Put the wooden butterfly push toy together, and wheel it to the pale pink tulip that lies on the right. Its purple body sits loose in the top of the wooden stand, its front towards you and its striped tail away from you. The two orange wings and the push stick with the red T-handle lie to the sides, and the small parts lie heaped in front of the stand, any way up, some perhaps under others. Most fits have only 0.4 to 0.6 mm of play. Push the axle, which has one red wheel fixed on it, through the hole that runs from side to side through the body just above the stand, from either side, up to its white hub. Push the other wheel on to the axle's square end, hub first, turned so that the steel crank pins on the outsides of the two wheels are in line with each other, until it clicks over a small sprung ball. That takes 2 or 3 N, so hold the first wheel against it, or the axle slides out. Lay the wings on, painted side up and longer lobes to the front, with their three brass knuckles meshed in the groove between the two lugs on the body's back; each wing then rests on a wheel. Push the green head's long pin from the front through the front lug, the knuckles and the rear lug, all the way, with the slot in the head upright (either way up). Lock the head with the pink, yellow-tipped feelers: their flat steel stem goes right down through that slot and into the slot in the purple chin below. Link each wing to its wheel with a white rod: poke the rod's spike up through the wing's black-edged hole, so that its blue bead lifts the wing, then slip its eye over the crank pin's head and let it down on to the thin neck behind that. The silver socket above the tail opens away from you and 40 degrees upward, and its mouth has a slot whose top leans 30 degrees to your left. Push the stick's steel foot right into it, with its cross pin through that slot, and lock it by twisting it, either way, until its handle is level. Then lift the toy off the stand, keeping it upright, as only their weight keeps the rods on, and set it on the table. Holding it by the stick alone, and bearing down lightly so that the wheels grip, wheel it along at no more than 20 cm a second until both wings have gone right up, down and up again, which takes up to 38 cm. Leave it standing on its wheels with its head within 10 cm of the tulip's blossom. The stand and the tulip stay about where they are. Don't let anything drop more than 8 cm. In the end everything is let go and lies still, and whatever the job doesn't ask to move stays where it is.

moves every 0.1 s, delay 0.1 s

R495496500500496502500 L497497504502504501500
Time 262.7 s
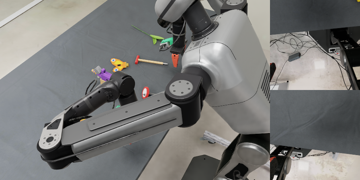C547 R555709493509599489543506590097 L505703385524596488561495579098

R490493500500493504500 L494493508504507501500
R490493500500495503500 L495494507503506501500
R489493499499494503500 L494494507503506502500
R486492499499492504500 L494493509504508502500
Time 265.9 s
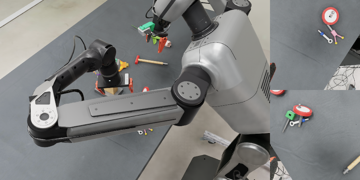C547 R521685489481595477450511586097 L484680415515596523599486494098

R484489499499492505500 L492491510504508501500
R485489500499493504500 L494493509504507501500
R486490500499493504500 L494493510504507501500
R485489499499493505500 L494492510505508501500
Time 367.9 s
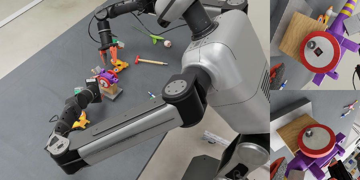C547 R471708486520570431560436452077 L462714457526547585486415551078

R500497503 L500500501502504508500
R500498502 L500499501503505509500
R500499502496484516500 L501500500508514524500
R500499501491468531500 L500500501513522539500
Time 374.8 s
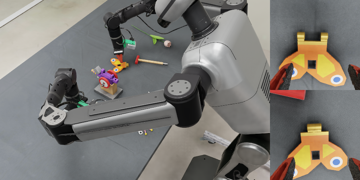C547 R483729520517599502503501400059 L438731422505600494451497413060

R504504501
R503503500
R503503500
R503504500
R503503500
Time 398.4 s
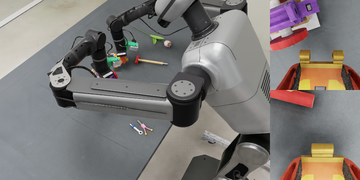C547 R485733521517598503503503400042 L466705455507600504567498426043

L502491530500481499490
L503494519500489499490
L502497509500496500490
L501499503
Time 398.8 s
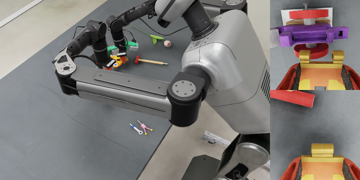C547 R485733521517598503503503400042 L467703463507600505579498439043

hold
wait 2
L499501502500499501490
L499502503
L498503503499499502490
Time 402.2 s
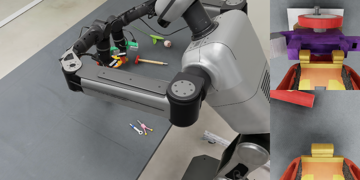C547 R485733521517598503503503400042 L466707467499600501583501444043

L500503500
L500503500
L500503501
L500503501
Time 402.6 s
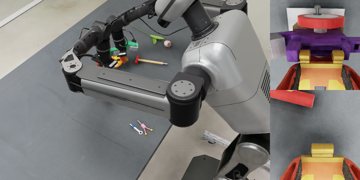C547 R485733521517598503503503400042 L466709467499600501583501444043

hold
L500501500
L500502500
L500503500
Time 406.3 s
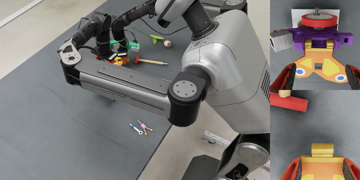C547 R487731519517599503499503400042 L467699467499600501583501444054

R509491496501505501490
R510491496501506501490
R510490495500506501490
R510490495500506501490
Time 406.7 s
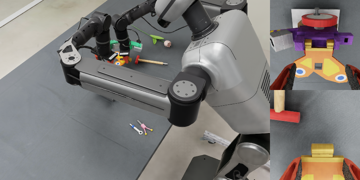C547 R491728516516599503489504401042 L467699467499600501583501444054

R510490495501506501490
R509491496501505501490
R509491495500505501490
R510491495500506501490
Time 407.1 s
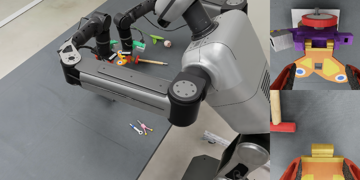C547 R494725514515599502482505402042 L467699467499600501583501444054

R510491494501506501490
R506494497503523501490
R503497500505539501490
R501499501506544501490
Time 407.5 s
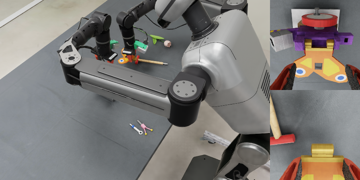C547 R497722513514599502449509414042 L467699467499600501583501444054

R500499500506544501490
R499499499506544501490
R499500499506544501490
R499500500506544501490
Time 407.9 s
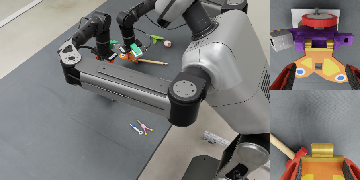C547 R498722513514599502407514465042 L467699467499600501583501444054

R498500499506544501490
R498500499503525501490
R498500499501506501490
hold
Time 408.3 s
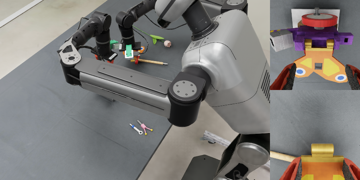C547 R498722513514599502401514503042 L467699467499600501583501444054

hold
L492495496501500498500
L472482483504500494500
L448465469510499491500
L432451459516497491500
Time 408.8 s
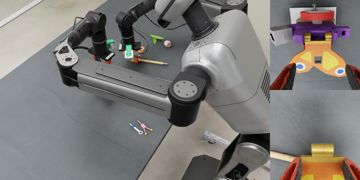C547 R498722514514599502401514504042 L463694464505600504581498441054

L435449458518495493500
L455462469513495496500
L478483484506497498500
L496497498
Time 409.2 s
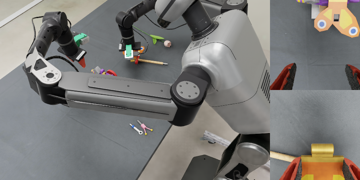C547 R498722513513599502401513504042 L441677450513596524583503445054

L501501502
L501502502
L501501502
hold
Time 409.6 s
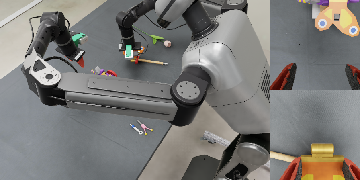C547 R498722513513599502401513504042 L442677450513596524583503444054

R498498498
R492495491499504501490
R484491482499509503490
R476486473499512505490
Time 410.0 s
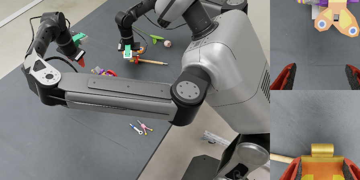C547 R495721511511599501401511511042 L442677450514596524583502444054

R471481465498513506490
R468478459497515506490
R468475455497516506490
R470475453497516505490
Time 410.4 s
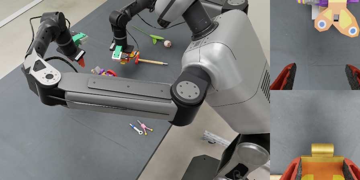C547 R484714497503600496406504535042 L442677450514596524583502444054

R473475453497515505490
R476477456497513504490
R481480461497511503490
R486484470497508502490
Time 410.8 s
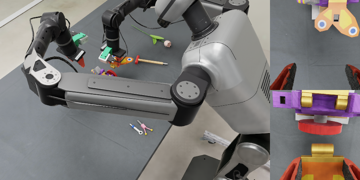C547 R475705481496600492416501554042 L442677450514596524583502444054

R492490481498504501490
R497495492
R500499498
hold
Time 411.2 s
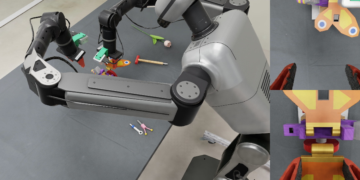C547 R473703476495599491418501557042 L442677450514596524583502444054

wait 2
R500501499501500499490
R499502499
R499503498501500498490
R499503498
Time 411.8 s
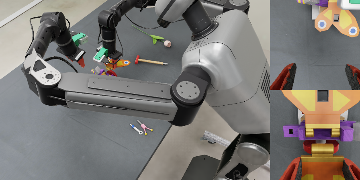C547 R472703476495599491418501557042 L442677450514596524583502444054

R500504498501500498490
R501504498
R501504498501500498490
R500503499
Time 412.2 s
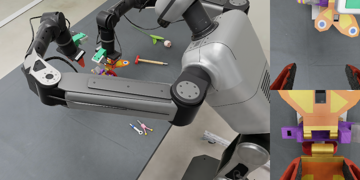C547 R472703476496600493418501558042 L442677450514596524583502444054

R500504498502499498490
R500504498
R500504497
R501505498501500498490
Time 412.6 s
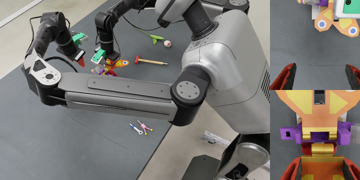C547 R471703475498600494418501558042 L442677450514596524583502444054

R501505499
R500505498501499498490
R500504498
R501504498
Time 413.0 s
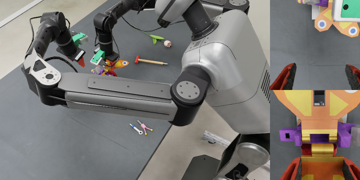C547 R471704475499600496418502558042 L442677450514596524583502444054

R502503499
R502503500
R502503500
R502503500
R501502500
hold
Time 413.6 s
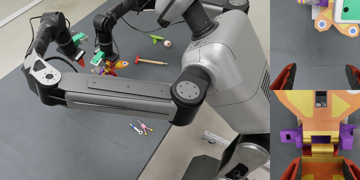C547 R471705475500600496418502557042 L442677450514596524583502444054

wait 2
R500501499
hold
R500503500
R499504500
R500505500
R500505500
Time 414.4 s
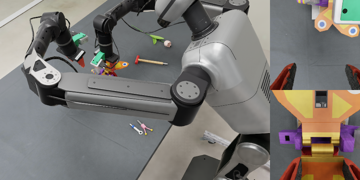C547 R471706475500600496418502557042 L442677450514596524583502444054

R500505500
R500504500
R501503500
R500503500
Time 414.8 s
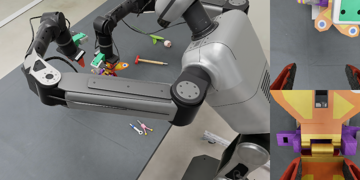C547 R471707475500600496418502557042 L442677450514596524583502444054

R500503500
R500503500
R500503500
R500504501
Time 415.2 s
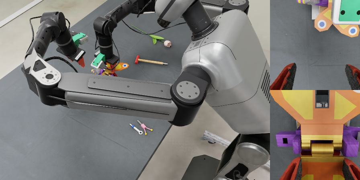C547 R471708475500600496418502557042 L442677450514596524583502444054

R500503501
R500503501
R500503501
R500503501
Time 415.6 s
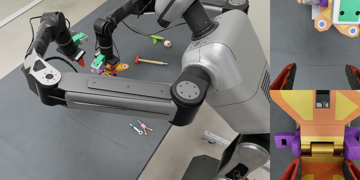C547 R471709475500600496418502557042 L442677450514596524583502444054

R500503501
R500503501
R500502501
hold
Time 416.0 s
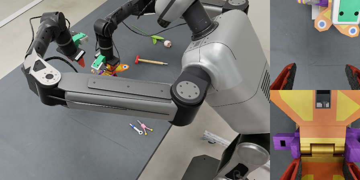C547 R471710475500600496418502557042 L442677450514596524583502444054

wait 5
R500500500500500500514
R500500500500500500512
R500500500500500500510
hold
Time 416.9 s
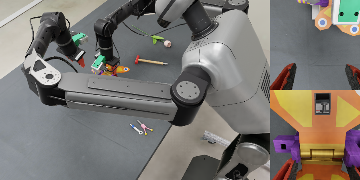C547 R471710475500600496418502557053 L442677450514596524583502444054

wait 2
R500494500
R500488500
R500483500
R499481501
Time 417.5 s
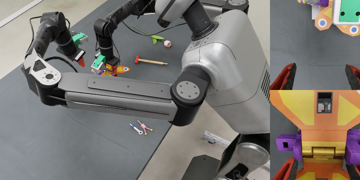C547 R471709475501600495418503557053 L442677450514596524583502444054

R499483501
R500483501
R501482502
R500480502
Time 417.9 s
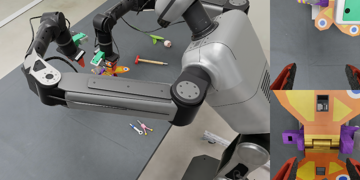C547 R471703474500600495418503557053 L442677450514596524583502444054

R500482503
R500488502
R501494502
R501497501
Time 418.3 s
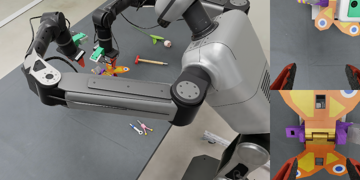C547 R471699475500600495418503557053 L442677450514596524583502444054

R501497501
R501497501
R501497501
R501498501
hold
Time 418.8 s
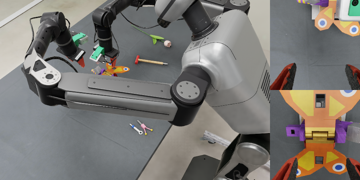C547 R471698475500600496418503557053 L442677450514596524583502444054

hold
hold
R505496499500501501500
R509493498500503503500
R511491498500503505500
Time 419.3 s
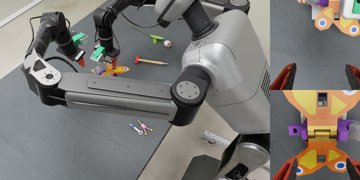C547 R473697474499600496419502559053 L442677450514596524583502444054

R511491499500502505500
R506494501500501503500
R506493501500502503500
R508492499500503504500
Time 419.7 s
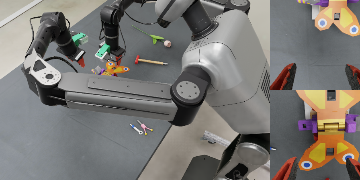C547 R477695474495600496421498561053 L442677450514596524583502444054

R510491498500502505500
R510491499500503505500
R510490499500503505500
R510490499500503505500
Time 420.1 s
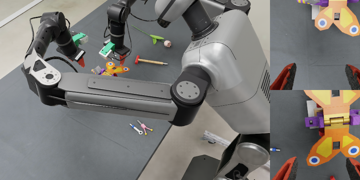C547 R482691472489599496424494565053 L442677450514596524583502444054

R510490499500502505500
R510491498499502505467
R510491498499503505467
R510490499500503505480
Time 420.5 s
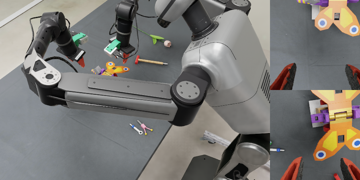C547 R486688471483599496427490568024 L442677450514596524583502444054

R510490499500502505500
R510490498500502505500
R510490498500503505500
R510490498500503505500
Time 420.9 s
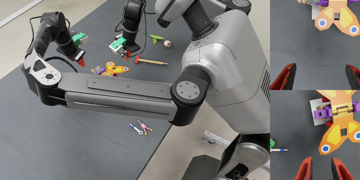C547 R491685471478597497431486571021 L442677450514596524583502444054

R506493499500501503500
R506493498500501503500
R508492497500502504500
R510490497500502505500
